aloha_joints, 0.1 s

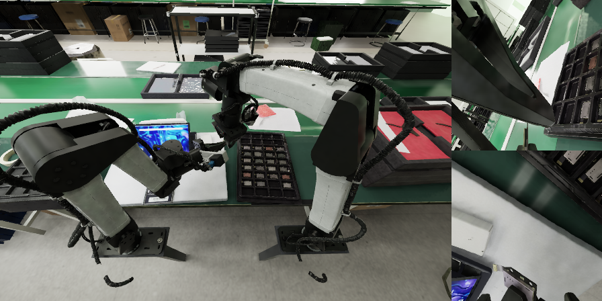R joints 42 111 105 -79 -2 98, 283 -14 156, 4 9 -100, -82 -56 -9, 48. L joints -37 101 18 82 18 56, 281 -1 136, 57 -82 -1, -47 -31 -83, 2. Camera -77 -1 558, 62 -2 -79, -2 -100 1
[-0.652, 1.767, 0.317, 1.440, 0.318, 0.972, 0.02, 0.738, 1.941, 1.835, -1.372, -0.033, 1.712, 0.51]

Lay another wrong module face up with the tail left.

[-0.659, 1.785, 0.315, 1.457, 0.303, 1.637, 0.00, 0.737, 1.918, 1.802, -1.331, 0.009, 1.706, 0.51]
